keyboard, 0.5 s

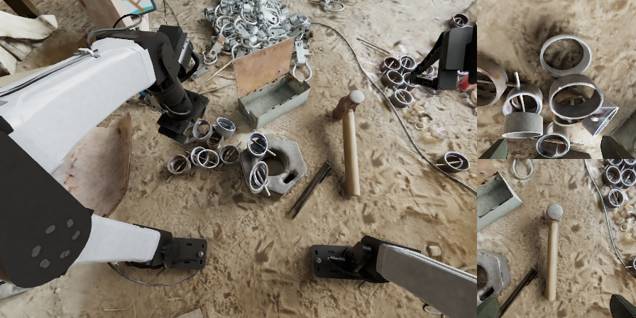R 309 235 229, 2 87 49, 100 -1 -2, 92. L -143 438 276, 2 99 10, 44 -10 89, 79. Camera 542, -4 92 39, 100 4 0

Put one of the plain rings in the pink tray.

L> d11 f32 w24
